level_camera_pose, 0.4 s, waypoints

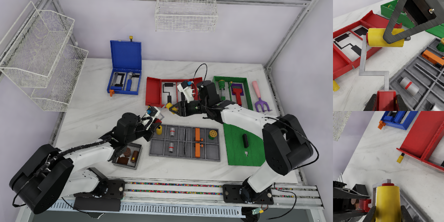R 47 718 435, -81 54 24, 58 64 51, 27. L -24 743 381, 67 44 60, 67 0 -75, 22. Camera 853, 2 86 51, 100 -2 0
R512680359419554524558564551027 L494686345567544560567500425022

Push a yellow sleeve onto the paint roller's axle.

R511679360419553525558563552000 L494686345568544558565500424000
